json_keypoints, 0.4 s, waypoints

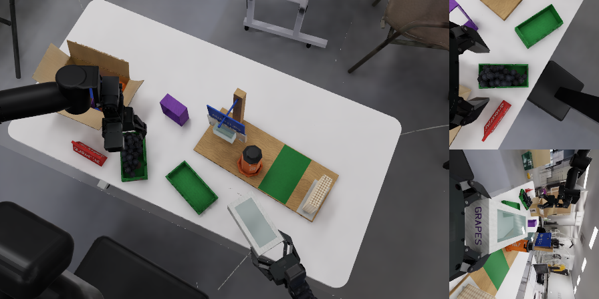R 355 -350 116, 47 84 -27, 87 -49 0, 81. L 423 153 115, -17 -12 -98, -57 82 0, 86. Camera 188 -314 1340, 27 15 -95, 49 -87 0
{"right": {"points": [297.5, -450.2, 148.8, 310.5, -324.9, 115.9, 398.5, -374.8, 115.9]}, "left": {"points": [443.0, 166.5, 232.1, 392.6, 196.0, 114.7, 453.0, 109.2, 114.6]}}

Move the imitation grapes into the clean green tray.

{"right": {"points": [298.3, -450.4, 149.4, 328.9, -334.9, 116.8, 381.7, -364.9, 116.9]}, "left": {"points": [430.3, 163.4, 154.9, 379.7, 192.6, 37.5, 440.8, 106.2, 37.3]}}
